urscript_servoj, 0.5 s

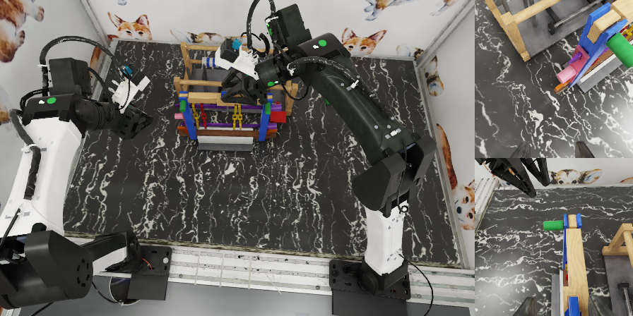R joints 37 125 129 -57 -47 -44, 368 88 262, -8 83 -55, 100 8 -2, 39. L joints 11 74 66 -53 30 37, 316 288 209, 51 -38 -77, -55 -83 5, 35. Camera -33 35 801, 40 3 -92, 8 -100 1
servoj([0.6504, 2.1796, 2.2434, -1.0019, -0.8223, -0.7684]) # right
rq_move(146) # right
servoj([0.1912, 1.2936, 1.1441, -0.9224, 0.5247, 0.6485]) # left
rq_move(155) # left

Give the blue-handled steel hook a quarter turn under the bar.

servoj([0.6396, 2.2280, 2.2728, -1.0307, -0.8004, -0.7686]) # right
rq_move(143) # right
rq_move(153) # left
